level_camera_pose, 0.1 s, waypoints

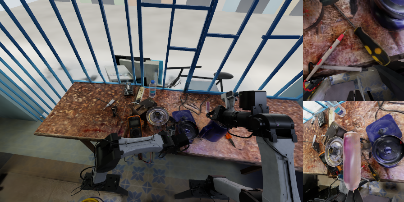R 280 471 319, -37 72 59, 84 53 -12, 3. L 125 750 273, 17 93 33, 95 -6 -32, 4. Camera 858, 2 76 65, 100 -2 0
R570618330463572559584553488003 L531688318517593533595494468004

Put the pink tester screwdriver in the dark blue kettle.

R568617328459571557583555492000 L554685330535583543583493445000
